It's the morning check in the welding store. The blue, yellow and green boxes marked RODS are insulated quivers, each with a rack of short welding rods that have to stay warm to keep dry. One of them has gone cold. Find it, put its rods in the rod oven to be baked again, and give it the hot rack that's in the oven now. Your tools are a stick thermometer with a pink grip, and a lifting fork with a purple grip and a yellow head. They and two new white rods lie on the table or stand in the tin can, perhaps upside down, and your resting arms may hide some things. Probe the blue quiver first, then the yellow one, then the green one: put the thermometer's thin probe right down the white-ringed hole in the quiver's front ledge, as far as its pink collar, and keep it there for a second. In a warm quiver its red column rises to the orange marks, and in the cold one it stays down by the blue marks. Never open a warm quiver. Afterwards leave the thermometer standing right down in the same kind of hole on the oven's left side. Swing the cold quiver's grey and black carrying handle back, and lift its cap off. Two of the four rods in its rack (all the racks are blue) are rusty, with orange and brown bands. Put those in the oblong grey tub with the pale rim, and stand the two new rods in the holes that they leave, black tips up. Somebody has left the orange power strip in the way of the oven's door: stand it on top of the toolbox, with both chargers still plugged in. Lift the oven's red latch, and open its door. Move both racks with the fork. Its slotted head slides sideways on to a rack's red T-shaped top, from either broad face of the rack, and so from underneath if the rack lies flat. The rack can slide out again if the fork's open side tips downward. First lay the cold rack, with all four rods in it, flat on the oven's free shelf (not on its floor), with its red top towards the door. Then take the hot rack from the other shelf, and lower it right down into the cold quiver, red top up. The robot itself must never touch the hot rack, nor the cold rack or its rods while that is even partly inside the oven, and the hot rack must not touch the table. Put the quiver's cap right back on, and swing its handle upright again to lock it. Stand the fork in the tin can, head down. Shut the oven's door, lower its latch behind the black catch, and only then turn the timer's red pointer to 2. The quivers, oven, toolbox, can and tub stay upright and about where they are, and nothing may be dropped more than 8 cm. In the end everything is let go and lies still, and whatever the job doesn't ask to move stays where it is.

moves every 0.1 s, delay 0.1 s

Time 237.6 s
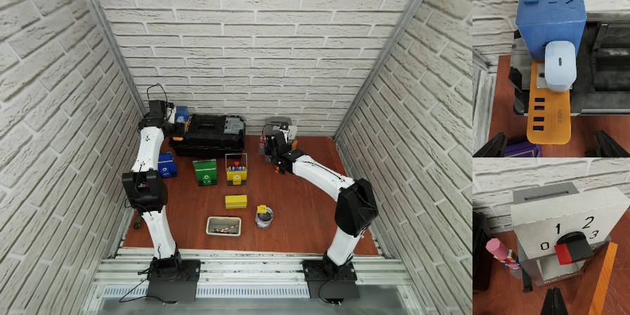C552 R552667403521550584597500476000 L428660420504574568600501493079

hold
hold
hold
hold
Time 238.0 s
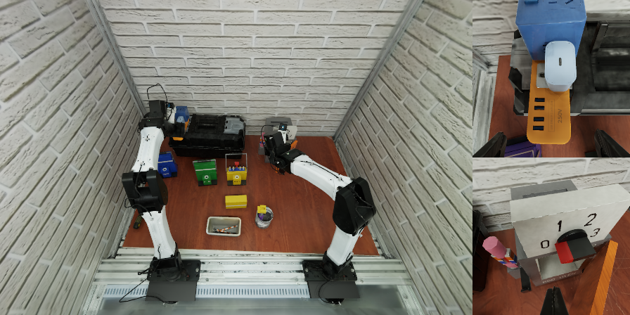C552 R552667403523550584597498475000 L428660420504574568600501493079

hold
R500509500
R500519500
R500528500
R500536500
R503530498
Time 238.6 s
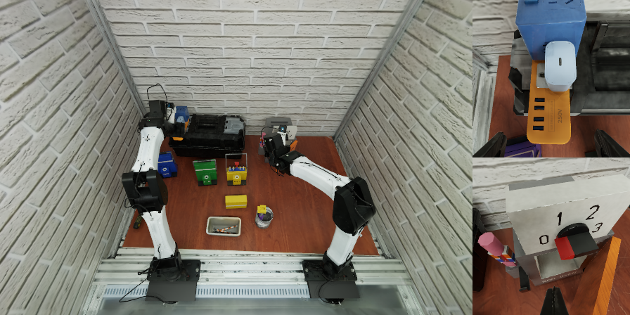C552 R552671403523550584597498475000 L428660420504574568600501493079

R506519495
R505508496
R504501498502499502500
R503495500503499502500
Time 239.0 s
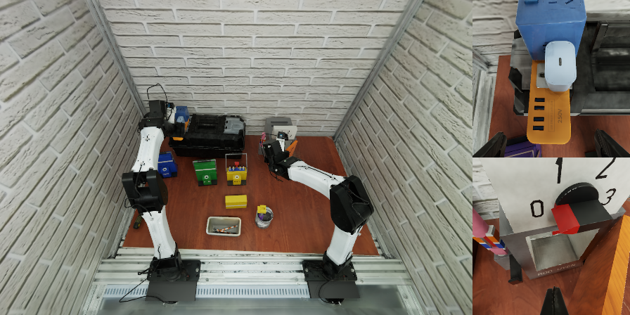C552 R553679402523551583597496475000 L428660420504574568600501493079

R503496499502499502500
R502497498
R503497498
R502496498
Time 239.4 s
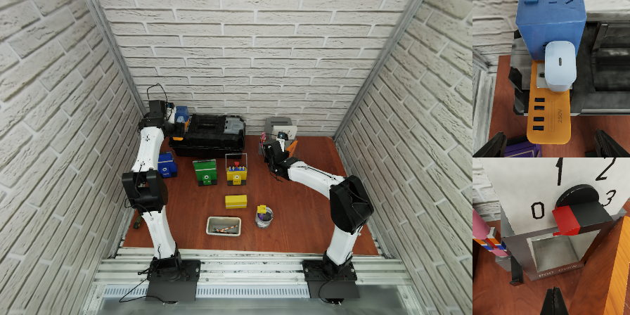C552 R552679402523551583597497475000 L428660420504574568600501493079

R500494499
R508495492
R516498484
R524501478
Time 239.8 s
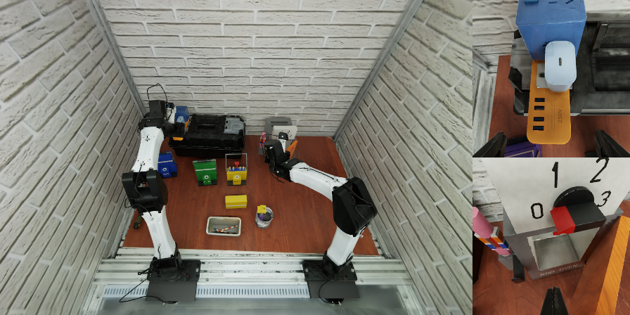C552 R553678400521550584597499476000 L428660420504574568600501493079

R527500480
R529500483
R530501485
R531501488
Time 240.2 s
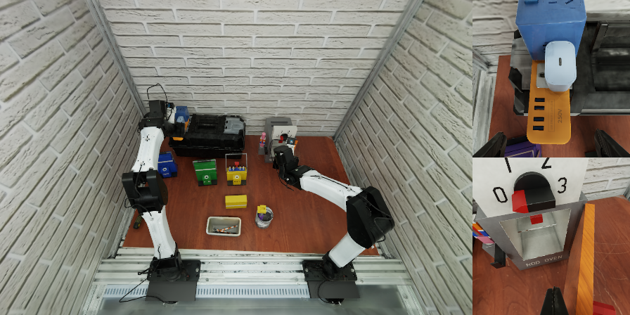C552 R561678392520550584597500476000 L428660420504574568600501493079

R532501490
R530501493
R528502495
R517502498
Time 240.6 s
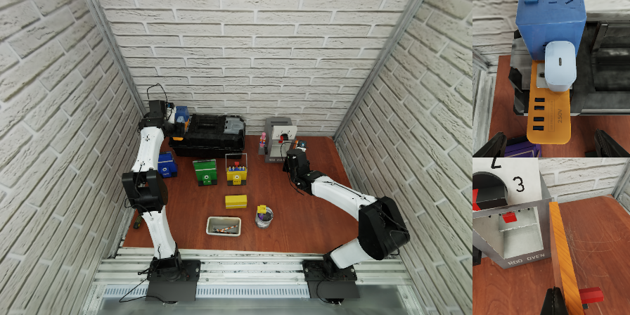C552 R572677389521550584597500475000 L428660420504574568600501493079

R508503500
R501504501
R500504501
R498494501
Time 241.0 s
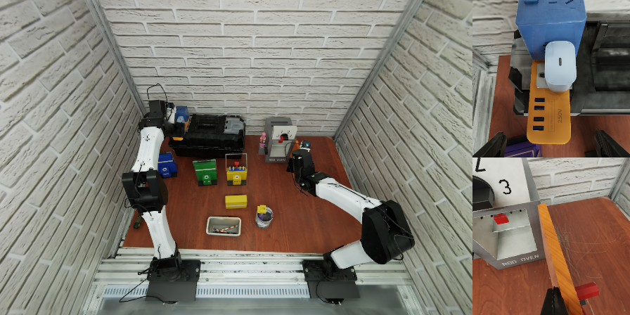C552 R575677388521550584597500476000 L428660420504574568600501493079

R495484500
R492474500
R491465501
R493472499
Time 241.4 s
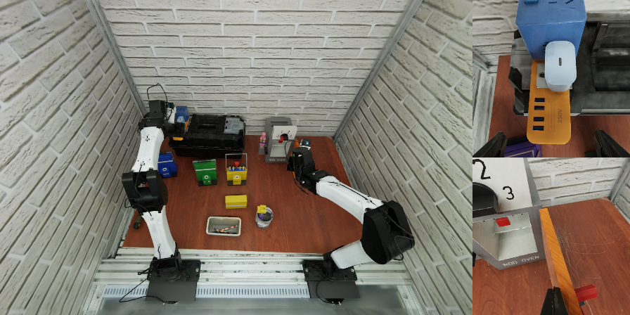C552 R574673389521550584597500476000 L428660420504574568600501493079

R496485497
R499497496
R499500497
R499498498
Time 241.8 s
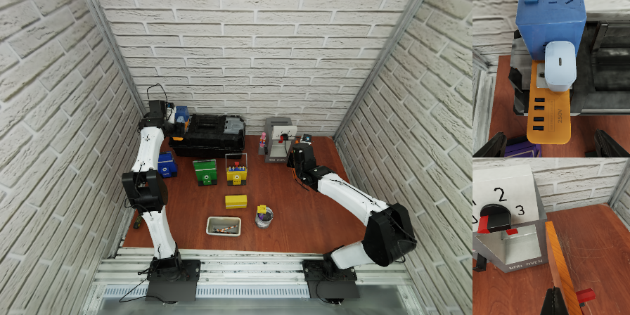C552 R573669388521550584597499477000 L428660420504574568600501493079

R498496500
R499496501
R499498501
hold
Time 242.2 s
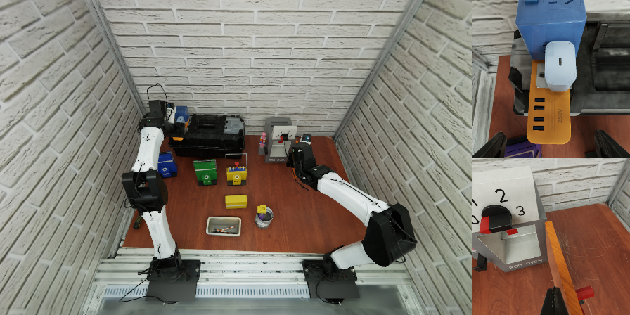C552 R573667388521550584597499476000 L428660420504574568600501493079

hold
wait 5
R495503492500492500514
R489505483500484500507
R485507475500476500507
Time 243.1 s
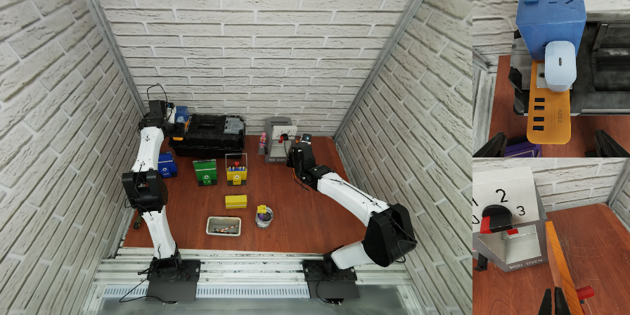C552 R572668387520551584597499477006 L428660420504574568600501493079

R482504471501472500500
R480500473502470501506
R478502473502469501500
R479505473501469501506
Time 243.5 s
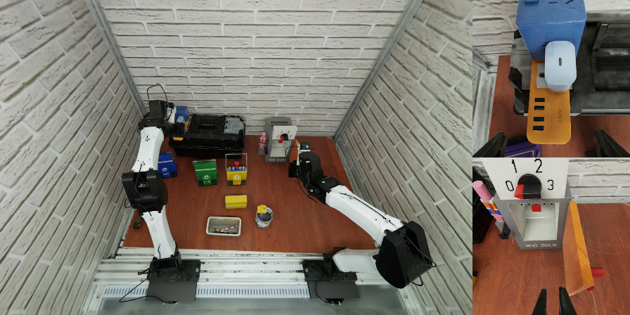C552 R568670378499552586600500502011 L428660420504574568600501493079

R479506472501469500500
R478506471501469500507
R478506470501468501505
R478507468501468501507
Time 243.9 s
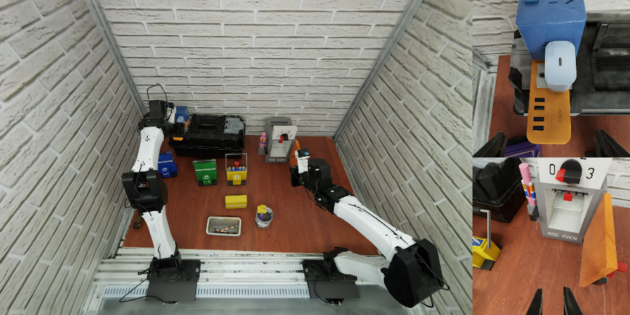C552 R563671370473552581595501531020 L428660420504574568600501493079

R478509466500468501500
R477511464500467500507
R478513462499467500500
R479514461499467500506
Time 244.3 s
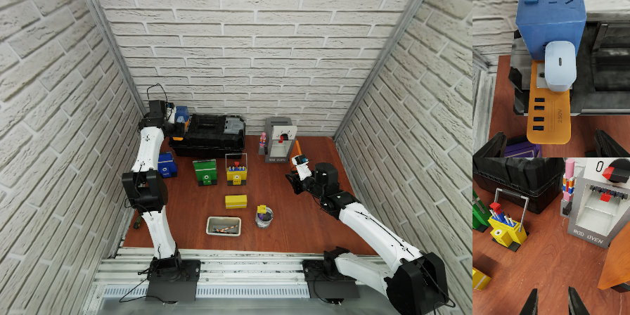C552 R558672363454551573585501553027 L428660420504574568600501493079

R479514460499467501500
R479513459499467501507
R479513458498467501505
R480512457498467501507
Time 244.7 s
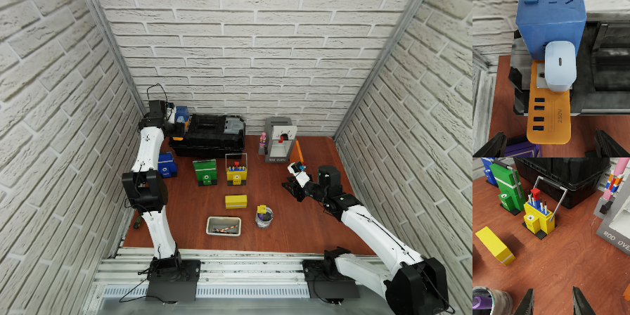C552 R553674354436551557567501574035 L428660420504574568600501493079

R481512456498467502505
R481512457498467502507
R481510458498467503505
R482507459499468503507
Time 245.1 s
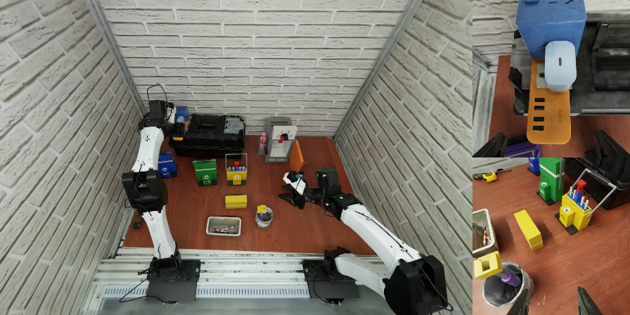C552 R548678345423553536543502590043 L428660420504574568600501493079

R483503461499470504500
R486500467500476505500
R485501472499481505500
R485501477499485505500
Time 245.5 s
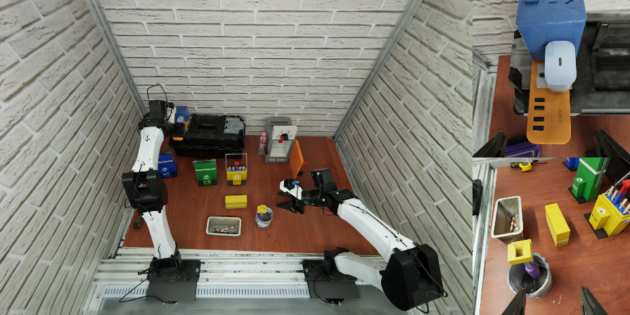C552 R544680337417553517522503598048 L428660420504574568600501493079

R485502481498488504500
R488502484498490504500
R489501487498492504500
R490501488498492505500
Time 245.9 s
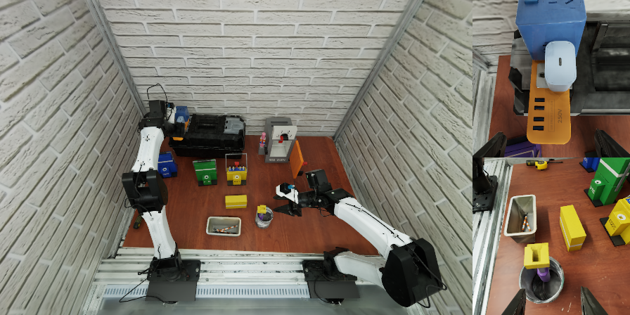C552 R540682334416553508512503599048 L428660420504574568600501493079

R489501488498493505500
R490501488498493505500
R492500489499494504500
R495501490498495504500
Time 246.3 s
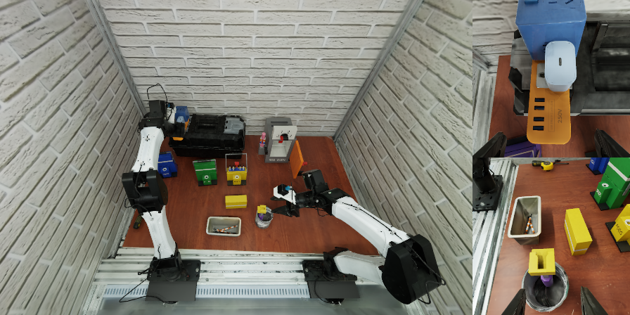C552 R538682333415553506508502600048 L428660420504574568600501493079

R497501491497496504500
R498501491497496504500
R498501491497496504500
R498501491497496504500
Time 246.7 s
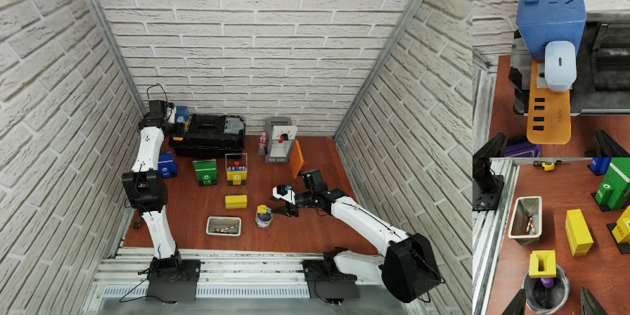C552 R538682333415552505507502600048 L428660420504574568600501493079

R499501492497497503500
R500502493498498502500
R500502495
R501501498
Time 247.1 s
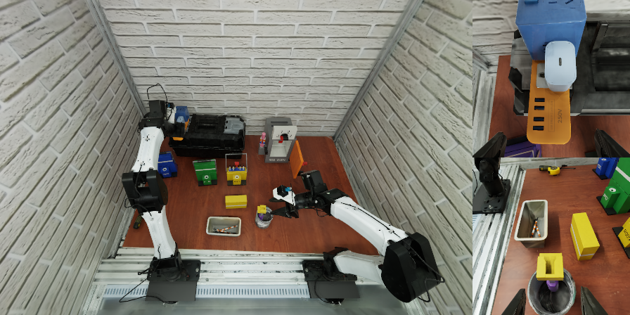C552 R537682331413550502504504600048 L428660420504574568600501493079

R501500500
hold
hold
R493503500503501499500
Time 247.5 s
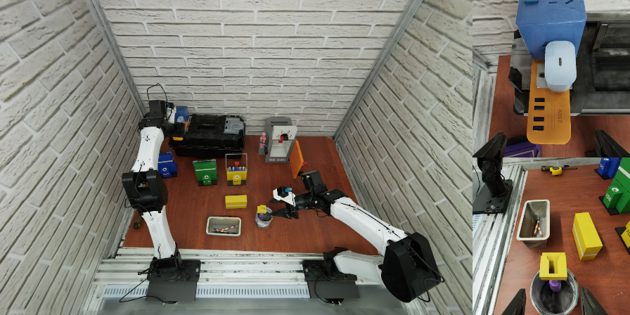C552 R537683330413549501504505600048 L428660420504574568600501493079

R486506500506501499500
R488505501506501499500
R493501506505503499500
R498498510504504499500
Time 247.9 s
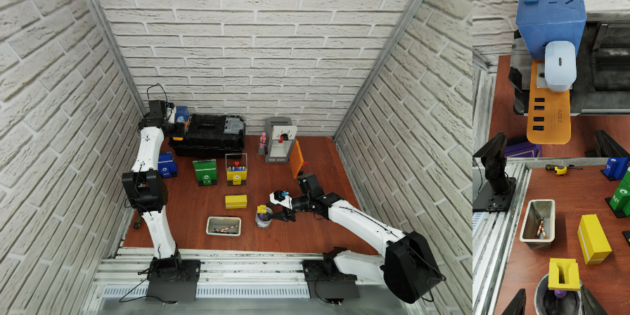C552 R534685328413549500501502600048 L428660420504574568600501493079

R500499508503504499500
R500499506502503498500
R500500505501503498500
R500500503
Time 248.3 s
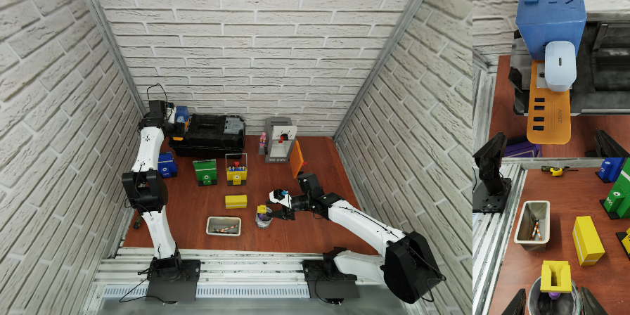C552 R534684330413549502503500600048 L428660420504574568600501493079

R500499502
R494502502
R488505502
R483509502
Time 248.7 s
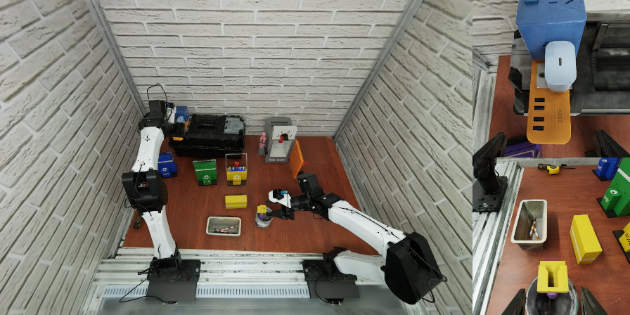C552 R533684330414550504504499600048 L428660420504574568600501493079

R483514502
R489512503
R494508504
R498504504500501500460
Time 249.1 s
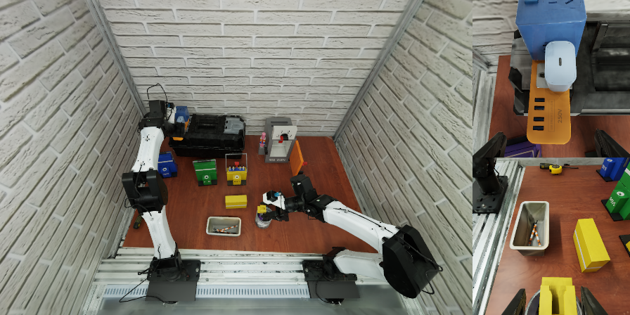C552 R528687330414550504504499600048 L428660420504574568600501493079

R499504502499501500460
R500505500499500500471
R500505500499500500472
R500505499499499500472
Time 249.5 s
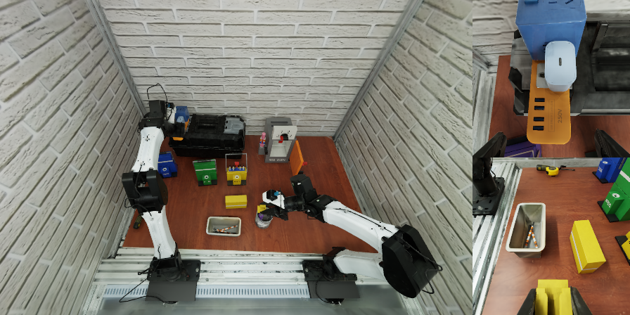C552 R528686331413550505505498600029 L428660420504574568600501493079

R500505499499499499472
R501493498
R502481498
R502462497
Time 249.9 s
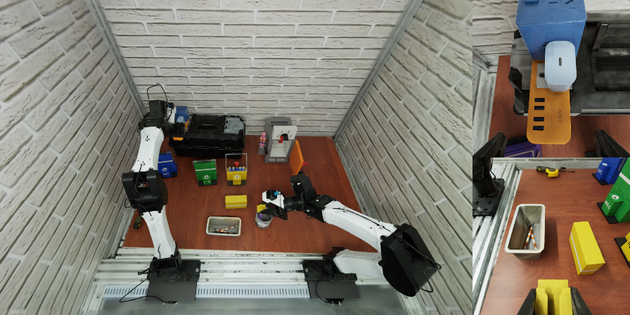C552 R527686331413550505505499600029 L428660420504574568600501493079

R501443498
R500428499
R501426497
R502451494
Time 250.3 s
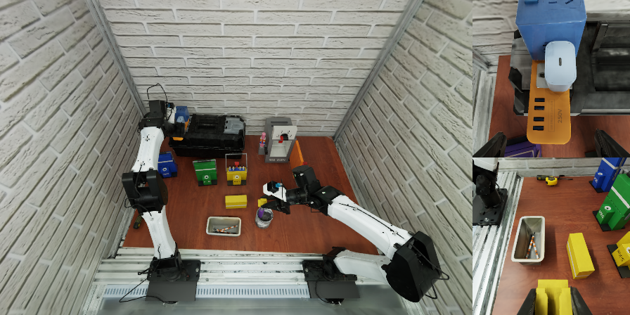C552 R527671332414550505505498600029 L428660420504574568600501493079

R504475492
R504491491
R503492493
R501489496
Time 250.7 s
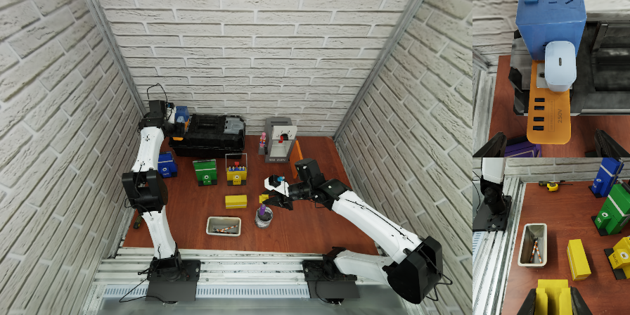C552 R527665331414551504505501600029 L428660420504574568600501493079

R500488498
R500487499503500502490
R500488500503500502490
R499491501
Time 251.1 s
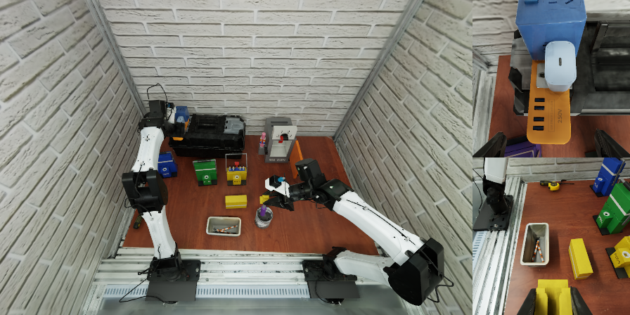C552 R528663331414551504505501600029 L428660420504574568600501493079

R499496501
hold
hold
hold
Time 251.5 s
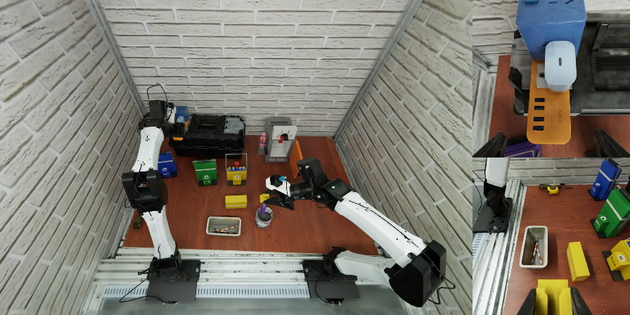C552 R528662331414550505505499600029 L428660420504574568600501493079

R499499501503500497490 L511498490499504500495
R499497502507500493490 L522495480499507501495
R498495503510500490490 L531492470498510501500
R500498504509501492490 L528485474500510501500
R501503505508501490490 L530475474502511501494
